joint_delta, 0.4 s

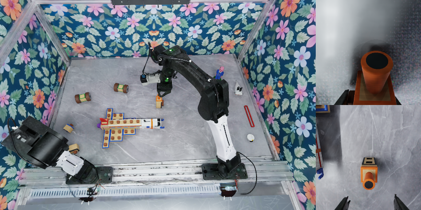R joints 33 130 130 -82 -9 -55, 374 -27 147, -2 20 -98, 100 0 -2, 56. L joints 61 86 39 -53 14 -46, 113 435 22, 9 -26 -96, 95 32 1, 43. Camera -148 10 877, 51 -2 -86, -3 -100 1

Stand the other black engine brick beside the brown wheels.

R500500500500500500499 L497466527453499498457
